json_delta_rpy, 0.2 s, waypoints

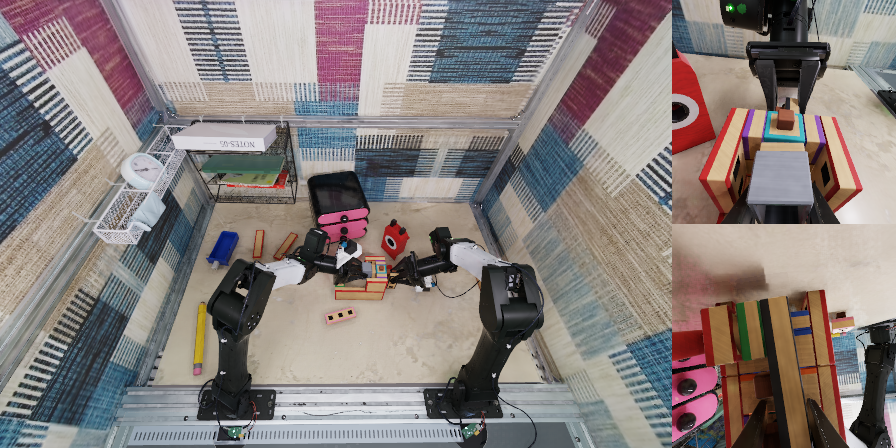R 338 -147 92, -1 86 -51, -99 5 11, 28. L 345 -47 114, -5 -96 -27, -99 2 11, 31. Camera -105 47 911, 63 -1 -78, -1 -100 1

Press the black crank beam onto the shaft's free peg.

{"right": {"position": {"x": -1.2, "y": 11.4, "z": 4.8}, "rotation": {"roll": 0.5, "pitch": -0.8, "yaw": 0.9}, "grip": 0.00}, "left": {"position": {"x": -1.4, "y": -1.5, "z": 1.4}, "rotation": {"roll": -0.2, "pitch": -0.2, "yaw": -0.5}, "grip": 0.00}}
